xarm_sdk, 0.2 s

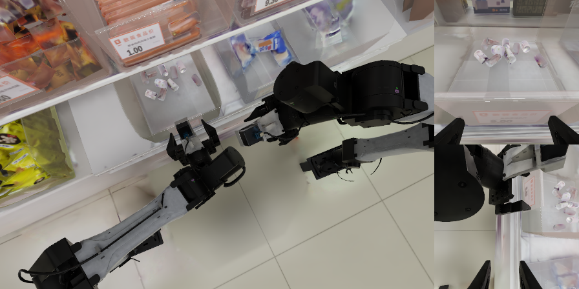R 170 -75 161, 23 54 -81, 95 5 31, 32. L 250 73 56, 93 3 -37, 4 -100 3, 94. Camera 69 53 625, 19 -7 -98, -37 -93 0
right.set_servo_cartesian([169.9, -75.4, 161.4, 159.2, -30.2, 103.7])
right.set_gripper_position(292)
left.set_servo_cartesian([250.3, 73.3, 56.4, 175.7, -68.0, 6.5])
left.set_gripper_position(845)

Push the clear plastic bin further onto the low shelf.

right.set_servo_cartesian([169.9, -75.6, 161.3, 159.2, -30.3, 103.7])
right.set_gripper_position(293)
left.set_servo_cartesian([262.0, 78.2, 57.6, 181.4, -69.4, 1.8])
left.set_gripper_position(850)
